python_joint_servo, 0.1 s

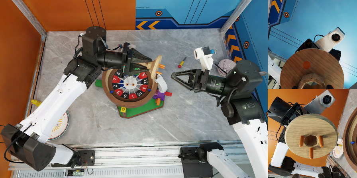R joints 6 59 55 -8 -66 62, 255 -124 365, 30 95 -9, 27 -17 -95, 20. L joints -29 95 86 -11 65 -99, 303 -33 363, -9 -99 -14, 43 -16 89, 31. Camera 33 21 837, 36 -1 -93, -3 -100 0
right.servo_j([0.102, 1.031, 0.966, -0.145, -1.155, 1.074])
right.gripper.move(0.020)
left.servo_j([-0.508, 1.653, 1.507, -0.188, 1.143, -1.730])
left.gripper.move(0.031)

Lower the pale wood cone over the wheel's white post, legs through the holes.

right.servo_j([0.102, 1.031, 0.966, -0.146, -1.156, 1.074])
left.gripper.move(0.000)
